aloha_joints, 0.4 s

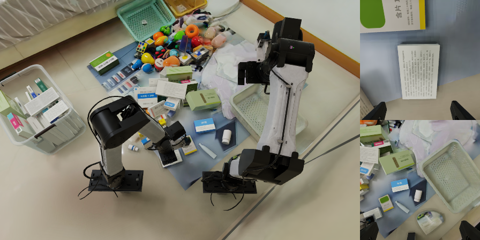R joints -13 77 98 -83 -5 -11, 277 -274 471, 48 -2 -88, -1 -100 2, 94. L joints -53 106 33 -12 2 16, 141 28 77, 2 -9 -100, -94 -35 1, 76. Camera -165 -33 998, 47 1 -88, 2 -100 0
[-0.928, 1.858, 0.576, -0.203, 0.039, 0.279, 0.80, -0.227, 1.339, 1.710, -1.453, -0.085, -0.198, 1.00]

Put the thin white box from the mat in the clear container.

[-0.932, 2.000, 0.578, -0.019, 0.039, 0.265, 0.99, -0.227, 1.339, 1.710, -1.453, -0.085, -0.198, 1.00]
